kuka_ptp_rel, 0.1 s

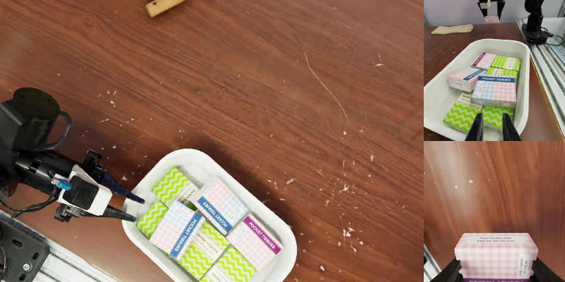R joints -18 75 47 -62 -5 -96, 195 -348 78, 1 9 -100, 98 -19 0, 61. L joints -12 65 6 10 66 50, 147 118 79, 8 -95 -31, -100 -6 -6, 20. Camera 161 -7 774, 18 10 -98, 49 -87 0

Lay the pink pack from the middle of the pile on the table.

R: PTP_REL {A1 -1.94, A2 1.12, A3 0.13, A4 0.88, A5 -0.06, A6 -1.26}
R: GRIP(53.9)
L: GRIP(20.4)
